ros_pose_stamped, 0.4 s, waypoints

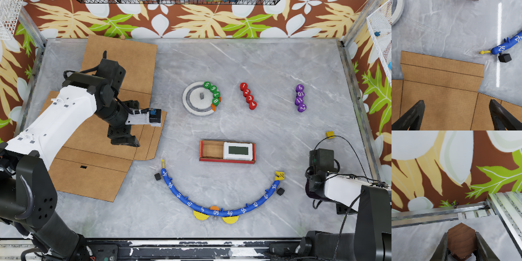R 141 -487 55, -12 -93 -35, -99 13 0, 31. L 329 160 110, -1 -34 -94, -100 3 0, 75. Camera -4 -2 854, 41 -1 -91, -1 -100 0
right_pose: {position: {x: 0.1414, y: -0.4873, z: 0.0555}, orientation: {x: 0.542, y: -0.616, z: 0.377, w: 0.430}}
right_gripper: {position: 0.0311}
left_pose: {position: {x: 0.3293, y: 0.1602, z: 0.1096}, orientation: {x: 0.685, y: -0.708, z: 0.120, w: 0.124}}
left_gripper: {position: 0.0747}

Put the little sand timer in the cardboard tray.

right_pose: {position: {x: 0.1413, y: -0.4873, z: 0.0555}, orientation: {x: 0.542, y: -0.616, z: 0.377, w: 0.429}}
right_gripper: {position: 0.0000}
left_pose: {position: {x: 0.3298, y: 0.1624, z: 0.1096}, orientation: {x: 0.685, y: -0.708, z: 0.121, w: 0.124}}
left_gripper: {position: 0.0751}
